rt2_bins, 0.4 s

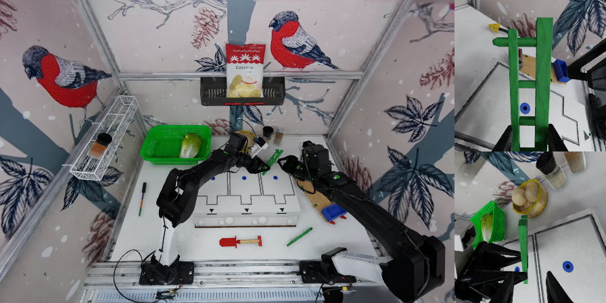R 359 -159 241, 73 39 -57, -9 -77 -64, 34. L 381 -96 189, 2 -90 -44, -86 -24 45, 33. Camera -113 78 878, 65 -1 -76, -1 -100 0

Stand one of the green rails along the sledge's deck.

0 128 128 128 128 128 128 162 128 128 128 128 129 128 255
